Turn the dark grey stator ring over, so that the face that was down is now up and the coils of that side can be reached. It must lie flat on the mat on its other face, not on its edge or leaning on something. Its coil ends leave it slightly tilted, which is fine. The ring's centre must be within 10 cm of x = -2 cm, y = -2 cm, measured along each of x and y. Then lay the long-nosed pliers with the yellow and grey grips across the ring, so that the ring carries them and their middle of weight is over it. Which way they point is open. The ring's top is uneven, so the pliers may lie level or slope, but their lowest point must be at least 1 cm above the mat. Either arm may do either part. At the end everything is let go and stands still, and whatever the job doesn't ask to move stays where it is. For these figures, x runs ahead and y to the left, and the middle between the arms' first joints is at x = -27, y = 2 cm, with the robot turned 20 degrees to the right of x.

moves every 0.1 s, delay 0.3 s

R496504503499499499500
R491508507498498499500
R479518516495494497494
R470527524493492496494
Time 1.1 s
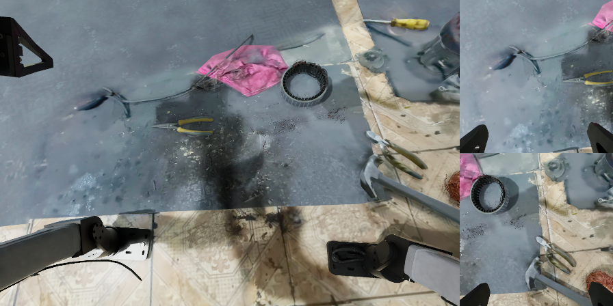C570 R589562302499588548600502499092 L413562315503588548600501492092

R463535532491491495492
R461539536491492493495
R461539538492492492492
R460539538492492492494
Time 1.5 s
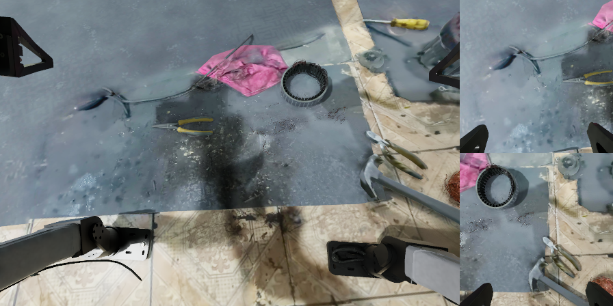C570 R581568306496591542599499510086 L413562315503588548600501492092

R461538537492492492491
R460537538492492492494
R459532540494491493492
R458529540495490493495
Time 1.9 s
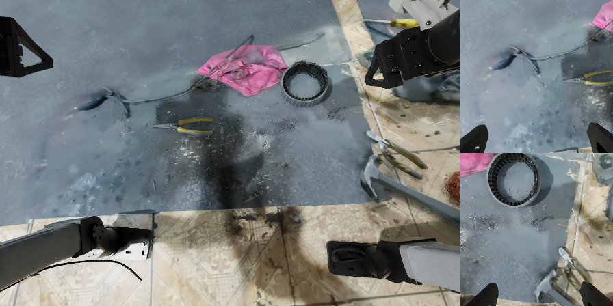C570 R567582316498596529597494525075 L413562315503588548600501492092

R457530538494490493492
R457532536493489492494
R462535530491489492493
R468537523489490492500
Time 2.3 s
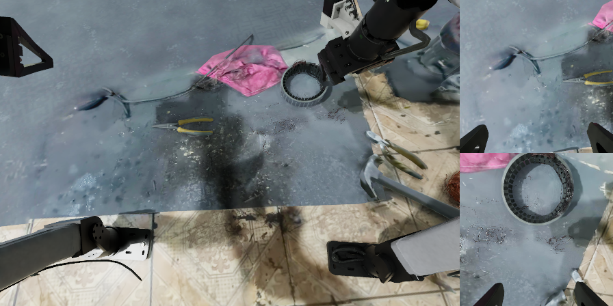C570 R552595328502598519592491538065 L413562315503588548600501492092

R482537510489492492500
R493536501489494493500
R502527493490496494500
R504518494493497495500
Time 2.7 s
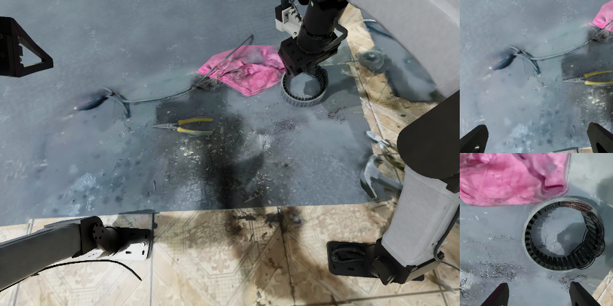C570 R538607342504599516587489547057 L413562315503588548600501492092

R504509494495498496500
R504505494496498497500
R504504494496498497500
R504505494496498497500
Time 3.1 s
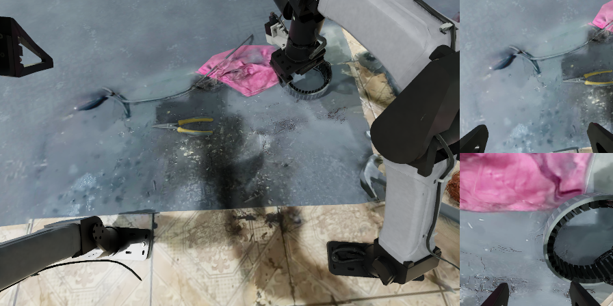C570 R537615343507599510586489551057 L413562315503588548600501492092

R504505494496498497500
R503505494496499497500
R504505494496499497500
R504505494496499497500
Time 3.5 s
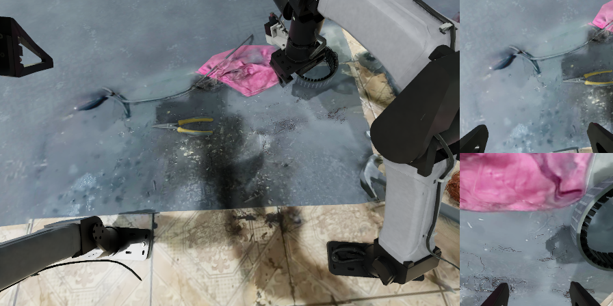C570 R537615343507599510585489551057 L413562315503588548600501492092

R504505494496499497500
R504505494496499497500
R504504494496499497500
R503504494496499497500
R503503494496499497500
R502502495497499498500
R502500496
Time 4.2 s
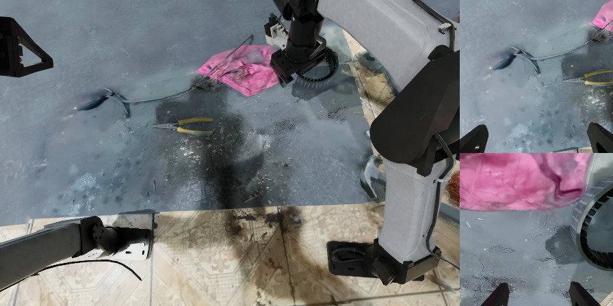C570 R537616343508599509585488551057 L413562315503588548600501492092

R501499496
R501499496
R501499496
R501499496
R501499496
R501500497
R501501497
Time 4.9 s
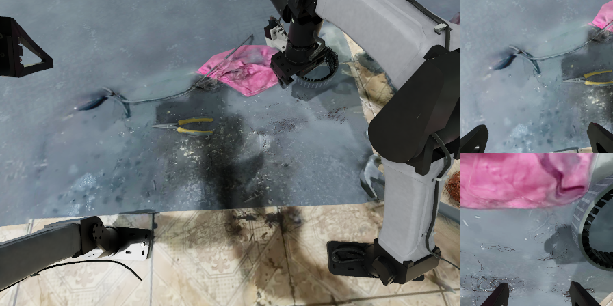C570 R537616343509599508585488552057 L413562315503588548600501492092

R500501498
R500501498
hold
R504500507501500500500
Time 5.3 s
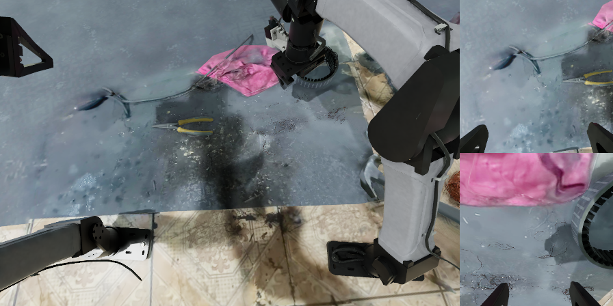C570 R538616342509599507585488552057 L413562315503588548600501492092

R508500515503500500500
R515500527505500501500
R521501536506500501500
R523501537507501501500
R521512530503500500500
R516522521499499500500
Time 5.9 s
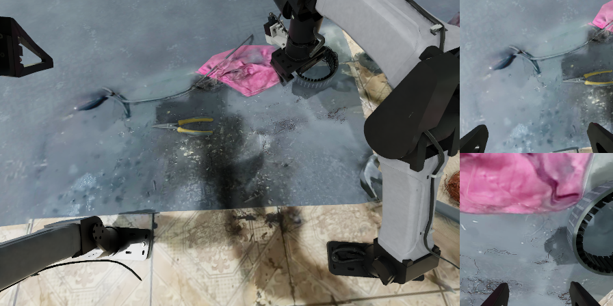C570 R538616346509599510584487553057 L413562315503588548600501492092

R508520515
R506523508497499500500
R505520504497500500500
R504517505
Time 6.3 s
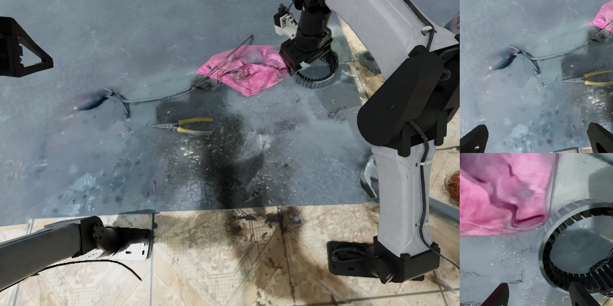C570 R544620356509599513584486552057 L413562315503588548600501492092

R504517506499501501495
R504516507500501501495
R504516507
R504515507
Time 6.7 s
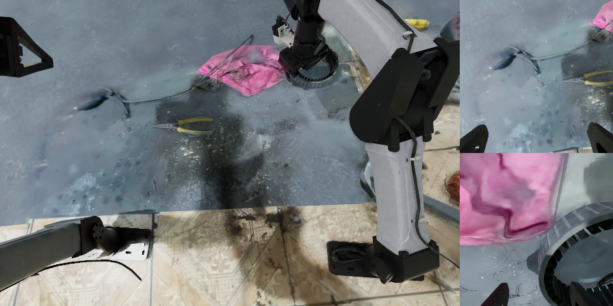C570 R545626356510599508583487553056 L413562315503588548600501492092

R504515506500501501500
R504515505
R504515506
R504513507
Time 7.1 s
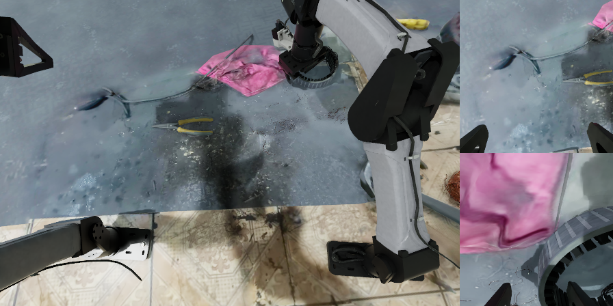C570 R545629356511599508583487554052 L413562315503588548600501492092

R504511506
R504511504
R504510503
R504509503
